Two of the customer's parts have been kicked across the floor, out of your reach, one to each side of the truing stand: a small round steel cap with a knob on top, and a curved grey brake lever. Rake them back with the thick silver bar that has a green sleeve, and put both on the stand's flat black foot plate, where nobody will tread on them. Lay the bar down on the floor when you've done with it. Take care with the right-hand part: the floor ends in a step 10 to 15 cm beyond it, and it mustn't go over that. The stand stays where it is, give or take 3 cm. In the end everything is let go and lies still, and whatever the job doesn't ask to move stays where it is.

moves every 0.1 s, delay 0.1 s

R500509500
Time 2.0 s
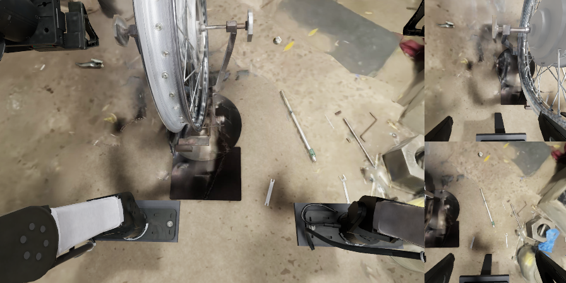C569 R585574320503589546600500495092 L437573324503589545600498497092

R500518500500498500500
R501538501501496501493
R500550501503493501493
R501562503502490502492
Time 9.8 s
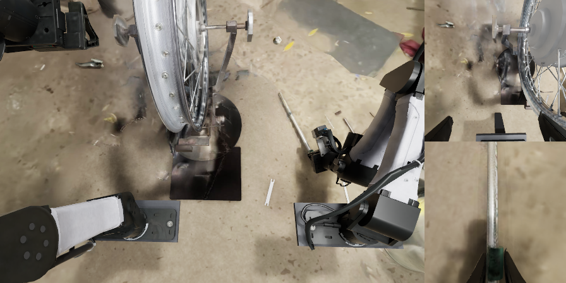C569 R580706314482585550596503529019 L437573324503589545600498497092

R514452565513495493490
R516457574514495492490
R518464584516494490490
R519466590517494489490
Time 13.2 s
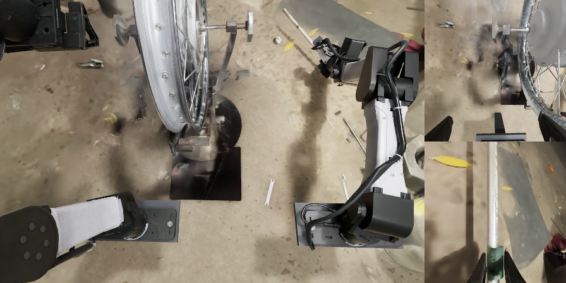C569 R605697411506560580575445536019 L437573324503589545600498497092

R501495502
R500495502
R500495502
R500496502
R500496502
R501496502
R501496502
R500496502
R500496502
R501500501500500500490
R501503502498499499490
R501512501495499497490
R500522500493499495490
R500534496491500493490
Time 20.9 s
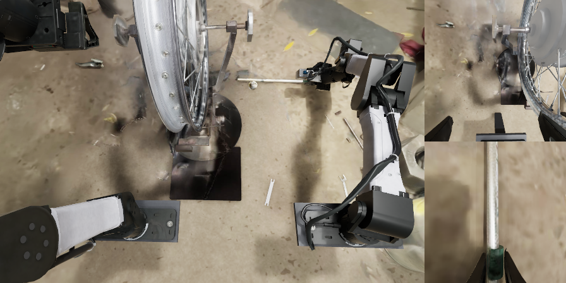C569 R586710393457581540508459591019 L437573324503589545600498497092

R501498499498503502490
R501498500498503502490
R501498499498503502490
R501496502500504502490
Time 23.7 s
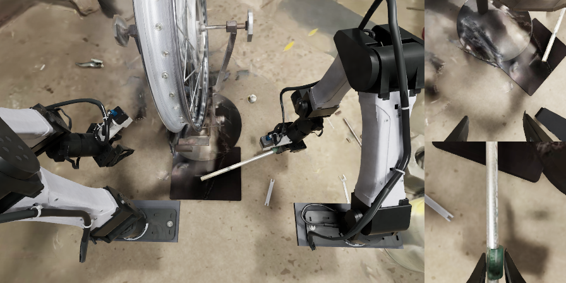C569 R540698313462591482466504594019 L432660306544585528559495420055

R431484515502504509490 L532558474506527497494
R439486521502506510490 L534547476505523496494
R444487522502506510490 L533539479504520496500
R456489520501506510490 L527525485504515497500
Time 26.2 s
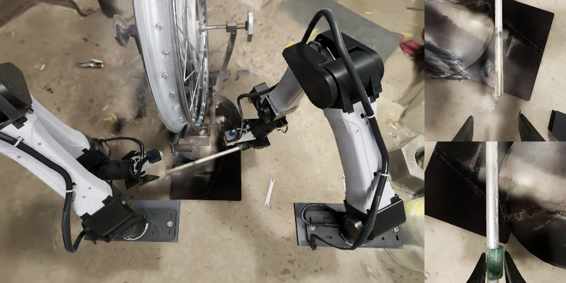C569 R516695318454587484470501595019 L445683296554582517530500405046

L503504501
L506507501
L517515500
L526521499497499498500
L531524496494497496500
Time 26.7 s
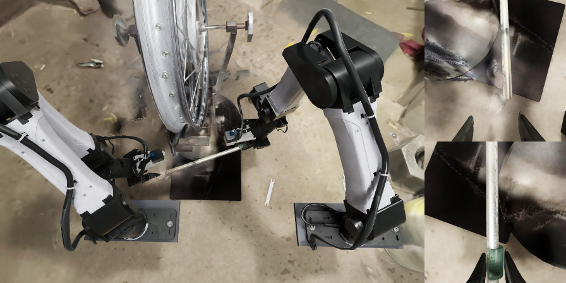C569 R516695318454587484470501595019 L448689299551583520526507404046

L529523494493496495500
L522519495493494495500
L517515495493494496500
L511510496494495496500
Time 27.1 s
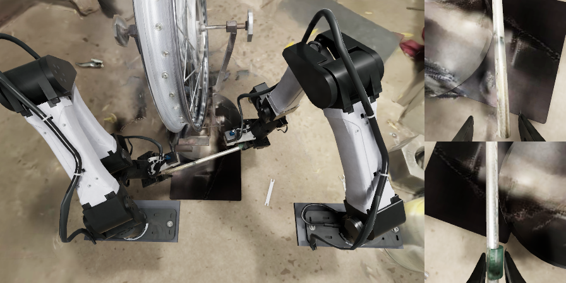C569 R516695318454587485470501595019 L454694299553583519527505404046

L508507497495496497500
L504505500497497498460
L502504501498498499460
L501503501499498499477
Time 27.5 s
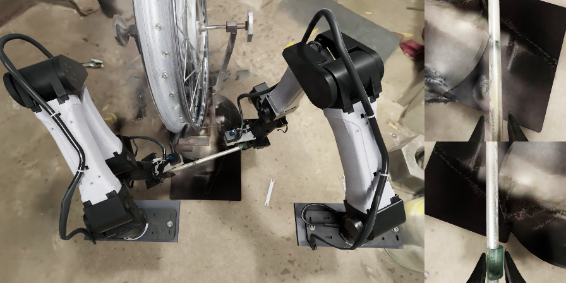C569 R516695318454588485470501595019 L456695298553583517529501404014

L501503501499498499486
L501503501499499499486
L501503501499499499486
L501502500
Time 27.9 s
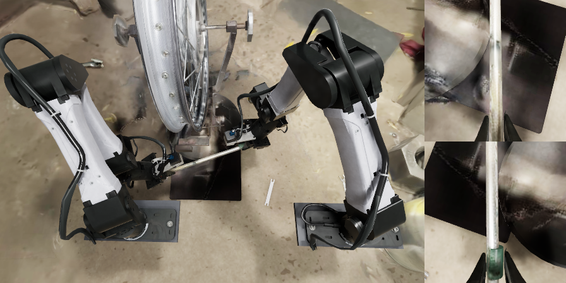C569 R516695318454588485470501595019 L456696298554582517529501404014

hold
hold
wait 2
R499500499499499501528
R499500499499499501528
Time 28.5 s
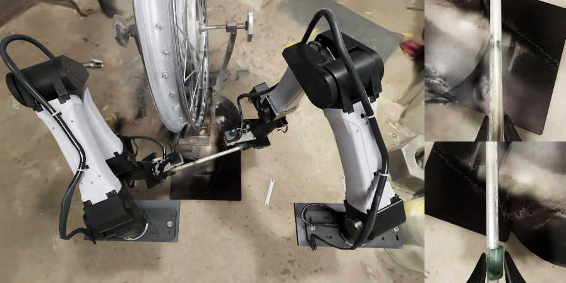C569 R516695318454588485470501595024 L456696298554583517530500405014

R500500500500499501521
R502502502 L502497502
R504503502 L503497503502501498490
R504503502501501497500 L503497503502501498490
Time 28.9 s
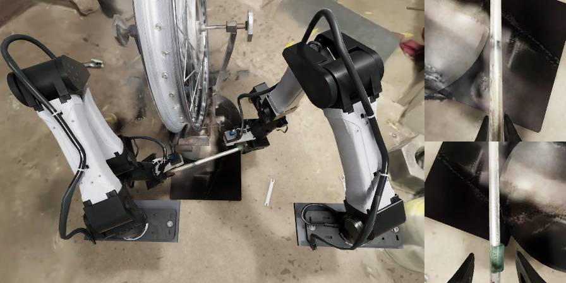C569 R515694317452586484469501595045 L456697297552584516531499405014

R507499503501501497500 L497497501502501498490
R511495504501501497500 L490497498502500498490
R517489513501504498500 L473496494501498499490
R522483522501507499500 L458495493501496501490
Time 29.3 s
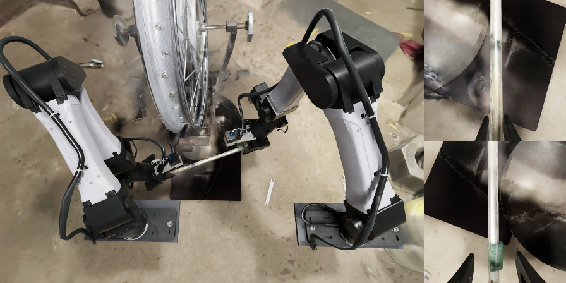C569 R517692318453587483470502595045 L452697293556582513536491407014

R524486535501515500500 L446493495501494504490
R521490546502520501500 L438492497501493507490
R516497557501528501507 L436493498497491507490
R513502562500534502507 L436493497494489507490
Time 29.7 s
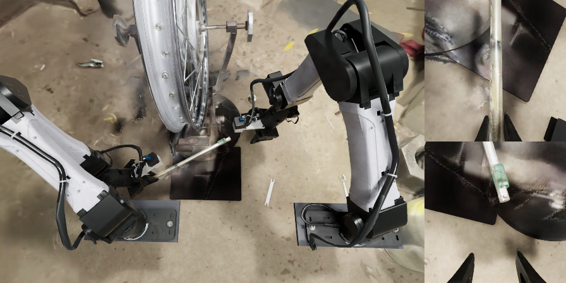C569 R524688334449586497491498600050 L435694292554582517550484415014

R513509565498539502507 L439495505493486505490
R516519559494542502500 L441496513493483503490
R519528553491543502505 L449496529494479500490
R520530552490544502500 L455496541495474497490
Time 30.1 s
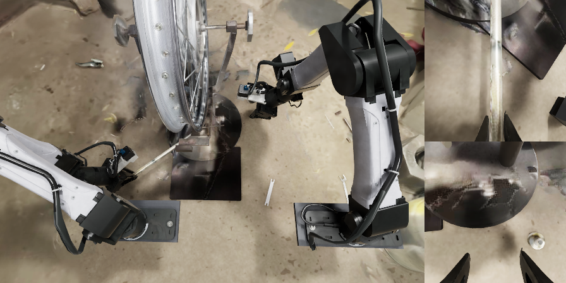C569 R527688354447583518524493597057 L420693297551584520562481424014

R519531547491540502505 L465496555497469494490
R518532543493537502500 L474496565498465491490
R517533531493531501500 L485497572498464488490
R516534522493526501500 L488498575498463485490
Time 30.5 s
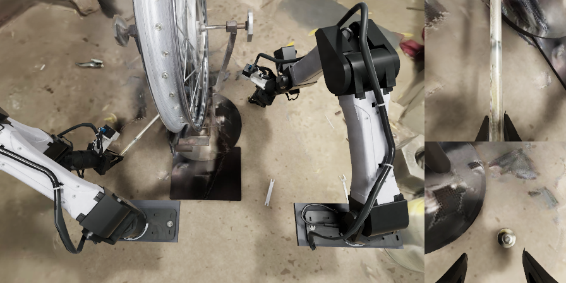C569 R530693371453581534555497583061 L409692317544583534582479446014

R514531511494519500500 L488498578499462485490
R513527505496513499500 L488498579500462484490
R512523500496509498500 L490498579500462484490
R511520499497506498500 L491499579500463483490
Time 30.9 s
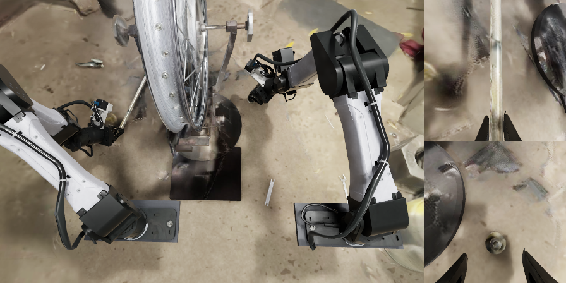C569 R531697374456581538565499576061 L407693343537578551593472475014

R510518498497505498500 L491499579500464484490
R510518497497504499500 L490499579501464485490
R510518497497504499500 L487499580501463487490
R509518497497504499500 L483500581502462489490
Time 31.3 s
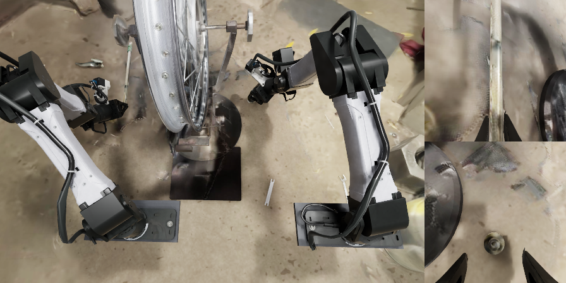C569 R532697375457582538566500575061 L408694369531571564591458503014

R508516496497504498500 L480500581503460492490
R504509498499502499500 L476498581504459494490
R501502501 L473496576505459496490
R500499502 L470492572506459498490
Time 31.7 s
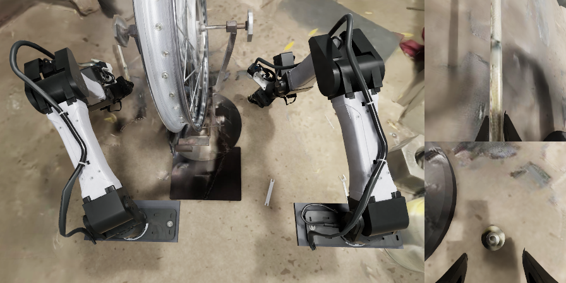C569 R533701374459583538568501573061 L410697394517567572580447530014

L468489560506463501490
L467487550506466503490
L468487535506473505490
L469487525505478506490
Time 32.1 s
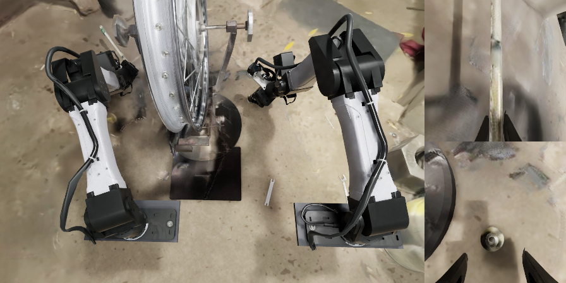C569 R533701374459583538568501573061 L409698410500564577565442549014

L472486516504484507490
L474485513503488508490
L477484512504490509490
L478483512504492510490
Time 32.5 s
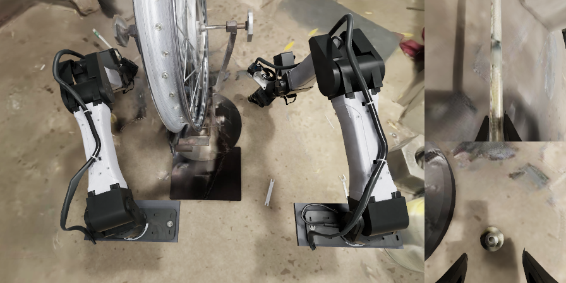C569 R534701374459583538568500573061 L408699410497565576561441553014

L479483512504492510490
L479483512504493510490
L481484510504494509490
L485489506502495508490
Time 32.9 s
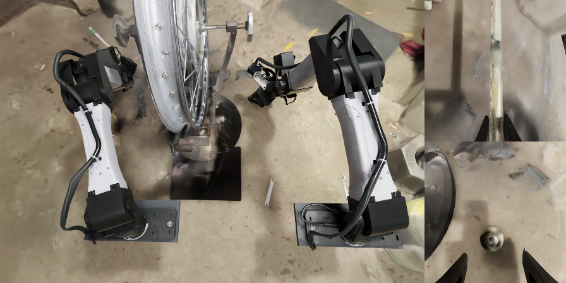C569 R534701374459583538568500573061 L405696413492562578562442553014

L489495502500496506490
L493497500500497504490
L496497501
L499498501
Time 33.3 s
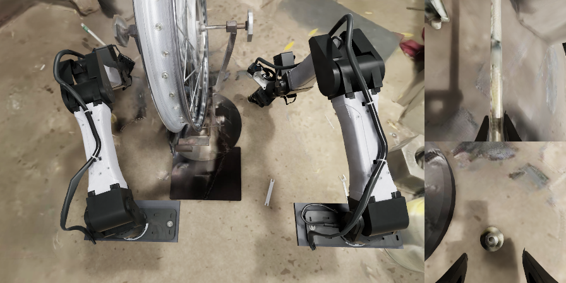C569 R534701374459583538568500573061 L402695413486562577562445555014

hold
L501498501
L501498501
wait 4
R498502500 L501503500499501498490
R497504501 L501506500498501497490
R494509501 L501515500496501495490
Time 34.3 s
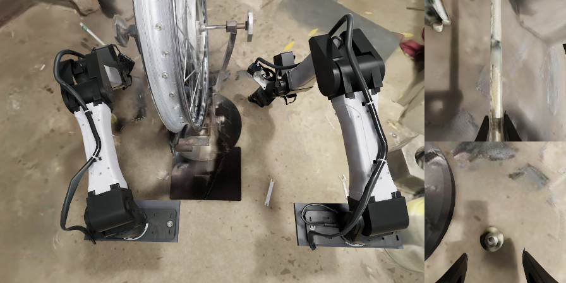C569 R533702375459583538568500573061 L402694414486562577563445555014

R491514501 L501525499494500492490
R492518500 L501535495492500490490
R492519499 L502540492492499489490
R492516498 L502535493494499490490
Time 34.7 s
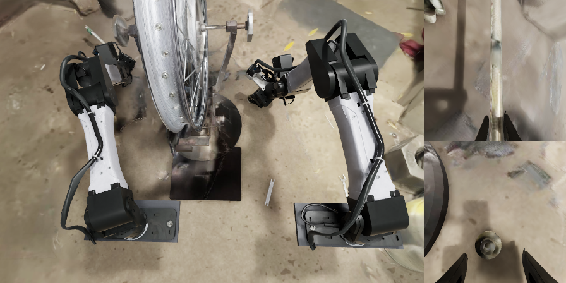C569 R533706376459582539568500573061 L403701415491568573560445558014

R492514498 L501527494495499491490
R492511498 L498517496497499493490
R493509498 L496511497499499494490
R493507497 L495508497499498495490
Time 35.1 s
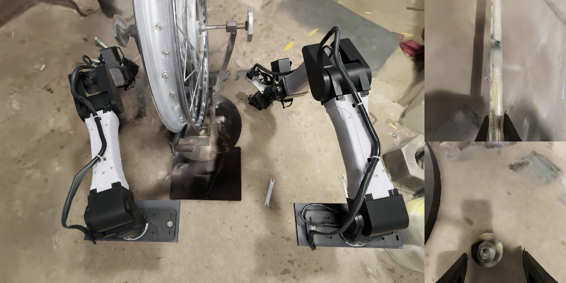C569 R533710376459582539569500573061 L405706415495571570558445560014

R493505498 L495508494499498496490
R493503498 L495510492498498496490
R493502498 L495511491498498497490
R493502497 L494511492498498497490
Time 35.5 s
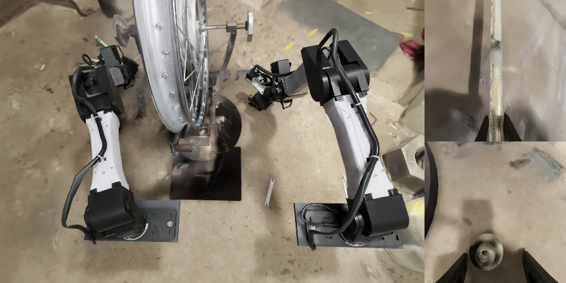C569 R533711376458582539569500573061 L405706415496571571558444559014

R493502497 L494511491498498497490
R493502497 L495510492498498497490
R494502497 L497507494498498498490
R497501498 L500504498
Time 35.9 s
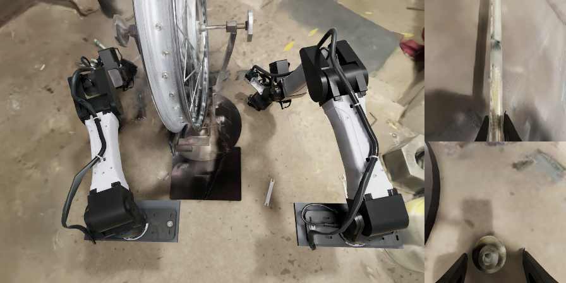C569 R531711375458582538568500573061 L403708414496572570556444561014

R500501498 L501502499
R501501499 L502503499
R501501499 L502503498
L501503498
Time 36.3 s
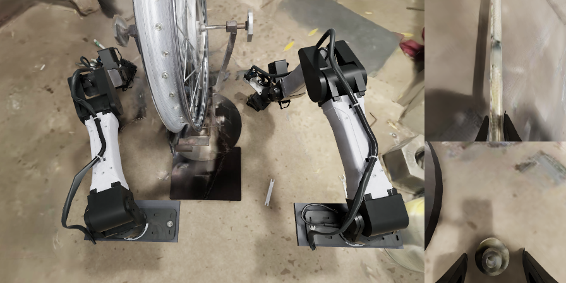C569 R531711375458582538568500573061 L403708414496572570555444561014

R501501499 L502503498
L501503498
L501503498
L501503498
L501503498
L501503499
L501503499
L501502499
L501502499
L501502498
L500502498
L500503498
L500502498
L500502498
R500501499499499500460 L500502498
R500501499499499500460 L500502498
R500501499500499500460 L501502498
R501501500500500499464 L500502499
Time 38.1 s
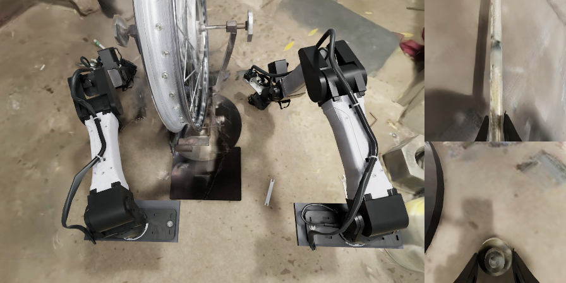C569 R531711375458583538568501573036 L403708414496572570555444561014

R501501500500500499464 L500502498
R501501500500500499464 L500502498
R501495500 L498502496
R501489499 L497502494
R500477492 L492502489
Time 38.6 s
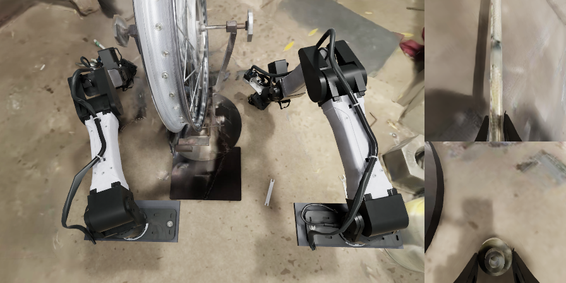C569 R531711375458583538568501573036 L403708414496571570555443561014

R500465484500501499490 L487501484
R497459470501504500490 L482498481498495499490
R492452467503505501490 L477496481499491498490
R487453459505508502490 L475495485499484498490
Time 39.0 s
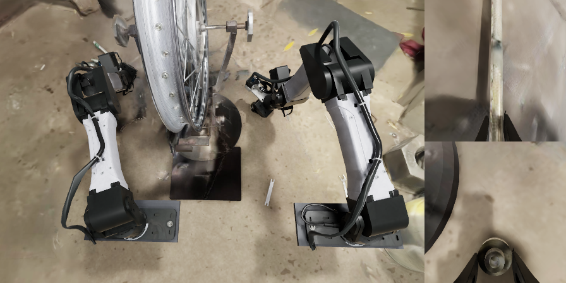C569 R533709361463587534570502571036 L402710410495571570556444561014

R486458452505510502490 L473495489498478498490
R487470442503512501490 L473494492498471498490
R488479436501514501490 L474493495498467498490
R487484436501515501490 L476492497499465498490
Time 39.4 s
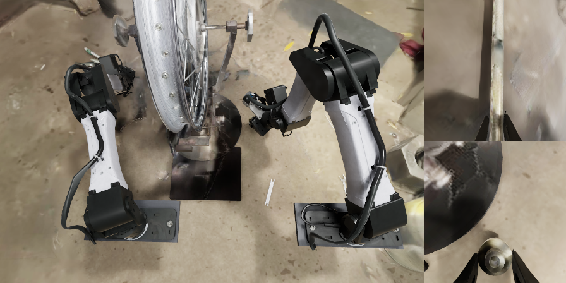C569 R528703339467586539575499566036 L399710409484572568544444570014

R484484438501516501490 L475490499500464499490
R479483442502515502490 L472493494501464499490
R475484443503514503490 L471497491501465500490
R469484447504511504490 L474501486501468501490
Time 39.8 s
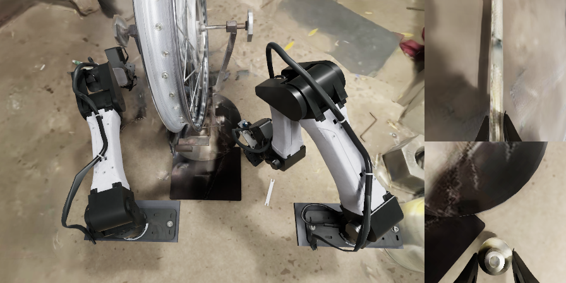C569 R519702311472587541579497561036 L396708409465574557517445582014

R467487447504510505490 L478501484501470501490
R468489455504508506490 L481501482501473501490
R470491463503508506490 L483500482501474501490
R478496475503507506490 L485500482502476501490
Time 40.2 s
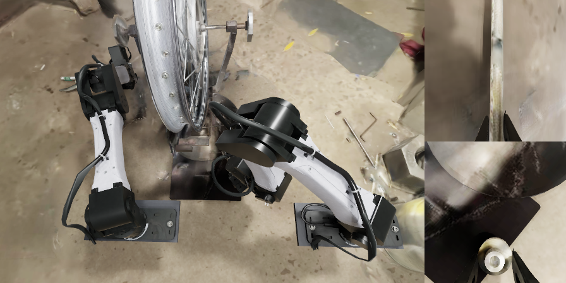C569 R508701295470585543579497562036 L393709405454575548499446584014

R480500483502506505490 L488499482502476501490
R485505494502505505490 L491500479502478501490
R488508500502504505490 L493499478502479501490
R493509503502503504490 L497499473501483500490
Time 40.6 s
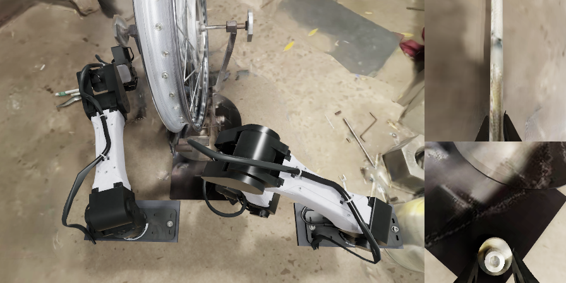C569 R504705290470585544580498560036 L391710400444574538483445582014

R494508502502502503490 L500496469501485500490
R493505502502502504490 L504492466503489498490
R492502503502502504490 L507492463503492498490
R493499503501501503490 L509492462502494498490
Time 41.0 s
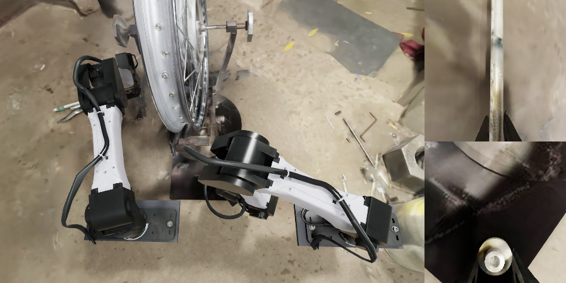C569 R504709290470584545581497559036 L392711388440573532475445579014

R492498503501501503490 L511492463501495497490
R492498503501501503490 L511492464500495497490
R492497503501501503490 L512492467499495497490
R492497503501501503490 L511492469497495496490
